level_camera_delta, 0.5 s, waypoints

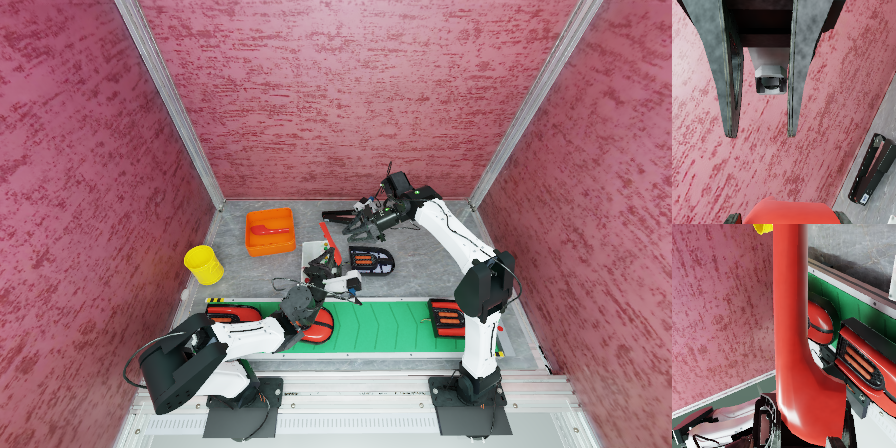R 43 613 466, -89 41 -21, 44 89 -9, 32. L 2 643 417, 40 -11 91, 44 89 -9, 40. Camera 892, 1 77 64, 100 -1 0

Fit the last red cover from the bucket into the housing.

R471518534501500496500 L500500500500500500460
